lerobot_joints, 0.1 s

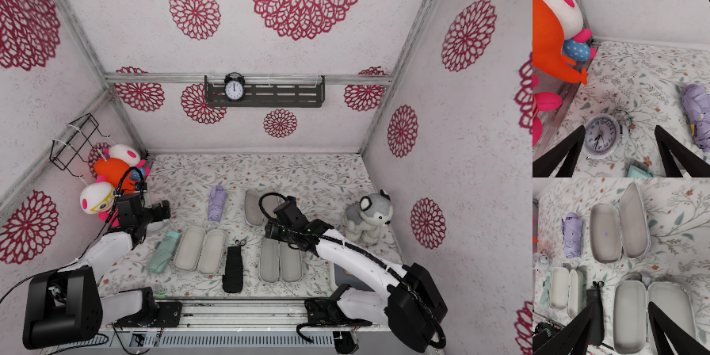R joints 40 68 44 -31 2 48, 240 -106 129, 48 34 -80, -2 -91 -40, 68. L joints 9 70 30 4 0 0, 348 355 123, 81 12 -58, 15 -99 1, 93. Camera -140 -68 862, 65 -1 -76, 0 -100 0
{"right_j1.pos": 40.3, "right_j2.pos": 68.2, "right_j3.pos": 44.1, "right_j4.pos": -30.7, "right_j5.pos": 2.3, "right_j6.pos": 48.2, "right_grip.pos": 73, "left_j1.pos": 8.9, "left_j2.pos": 70.1, "left_j3.pos": 30.1, "left_j4.pos": 4.3, "left_j5.pos": 0.0, "left_j6.pos": -0.5, "left_grip.pos": 100}

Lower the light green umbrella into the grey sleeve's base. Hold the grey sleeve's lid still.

{"right_j1.pos": 44.9, "right_j2.pos": 78.6, "right_j3.pos": 55.2, "right_j4.pos": -36.2, "right_j5.pos": 1.2, "right_j6.pos": 53.7, "right_grip.pos": 62, "left_j1.pos": 9.3, "left_j2.pos": 66.9, "left_j3.pos": 35.9, "left_j4.pos": -13.9, "left_j5.pos": 1.8, "left_j6.pos": 4.0, "left_grip.pos": 95}
